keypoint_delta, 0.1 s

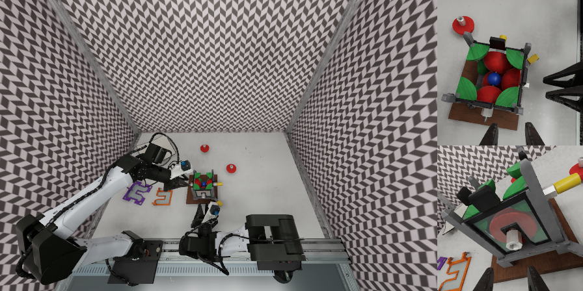R -78 697 207, -16 22 96, 86 51 2, 30. L -149 593 278, 67 74 8, 19 -7 -98, 24. Camera 799, -1 77 63, 100 1 0

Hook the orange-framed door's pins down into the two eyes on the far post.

R503499499499495502508498502 L479498497505496496485514496
